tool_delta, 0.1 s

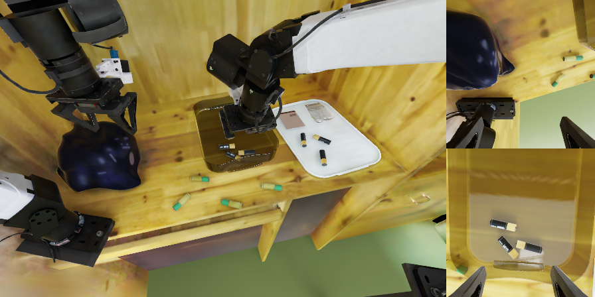R 25 339 350, -15 93 34, 96 6 26, 71. L -241 238 280, 0 100 -1, 98 0 -17, 85. Camera 439, -6 75 66, 100 7 0

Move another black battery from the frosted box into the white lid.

R505479510494504513501 L500500500500500500499
